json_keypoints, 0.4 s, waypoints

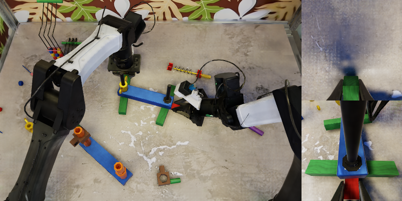R 348 -81 21, 28 81 -52, 94 -34 -2, 22. L 470 90 25, 9 1 -100, -6 -100 -2, 24. Camera -6 -5 720, 48 1 -88, 1 -100 -1
{"right": {"points": [313.7, -178.1, 82.9, 328.1, -74.2, 21.0, 367.2, -88.4, 20.1]}, "left": {"points": [458.4, 88.5, 144.3, 468.3, 68.0, 24.5, 471.0, 111.8, 25.2]}}

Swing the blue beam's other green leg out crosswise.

{"right": {"points": [322.8, -177.9, 78.9, 341.3, -76.0, 17.6, 360.6, -81.5, 17.5]}, "left": {"points": [456.2, 83.5, 142.9, 465.5, 71.6, 23.5, 470.7, 90.9, 23.6]}}
